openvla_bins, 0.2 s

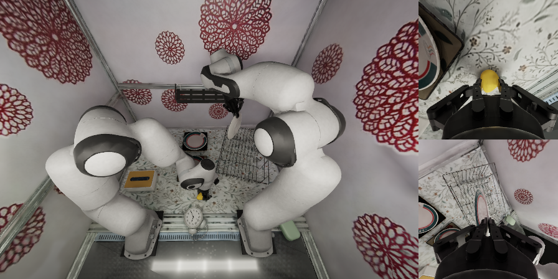R 156 -143 778, 37 78 51, 73 10 -68, 5. L -47 352 844, -12 73 68, 68 56 -47, 36. Camera 896, 0 -64 -77

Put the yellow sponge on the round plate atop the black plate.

128 128 128 128 128 128 1 128 118 116 128 128 128 90
